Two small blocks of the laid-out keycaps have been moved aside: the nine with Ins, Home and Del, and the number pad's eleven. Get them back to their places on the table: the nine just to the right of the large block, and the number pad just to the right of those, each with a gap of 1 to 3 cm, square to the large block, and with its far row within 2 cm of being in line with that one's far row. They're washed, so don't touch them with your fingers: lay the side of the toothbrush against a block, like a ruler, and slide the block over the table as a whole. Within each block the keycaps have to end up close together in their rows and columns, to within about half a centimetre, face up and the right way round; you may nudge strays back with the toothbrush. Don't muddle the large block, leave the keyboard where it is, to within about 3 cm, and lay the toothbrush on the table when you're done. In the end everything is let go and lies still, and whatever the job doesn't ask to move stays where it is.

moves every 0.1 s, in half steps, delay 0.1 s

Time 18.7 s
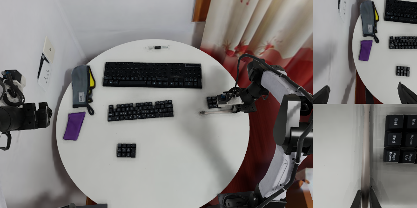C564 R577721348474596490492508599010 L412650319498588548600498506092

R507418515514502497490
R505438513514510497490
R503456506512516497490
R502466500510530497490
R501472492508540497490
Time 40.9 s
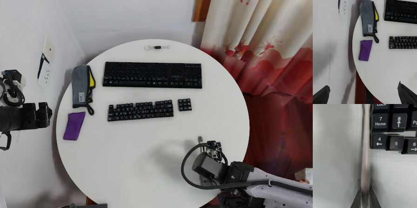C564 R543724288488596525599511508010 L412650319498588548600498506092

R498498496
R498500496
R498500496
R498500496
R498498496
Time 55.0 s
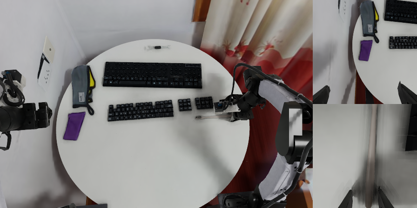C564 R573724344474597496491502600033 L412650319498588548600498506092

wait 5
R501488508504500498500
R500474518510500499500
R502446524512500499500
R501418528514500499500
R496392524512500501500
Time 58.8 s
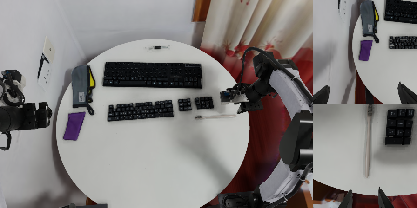C564 R574704344474597497492501600033 L412650319498588548600498506092

done
